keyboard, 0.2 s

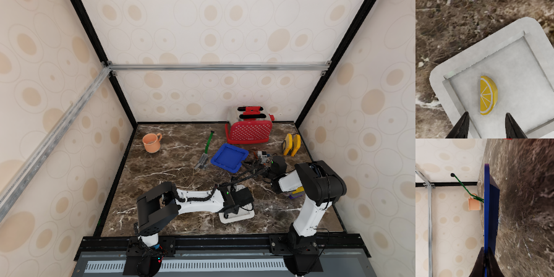R 191 787 491, -81 21 55, 18 98 -11, 3. L 99 823 296, 13 91 40, 95 0 -32, 40. Camera 879, 0 77 64, 100 0 0

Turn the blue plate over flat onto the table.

R> x3 L> x1
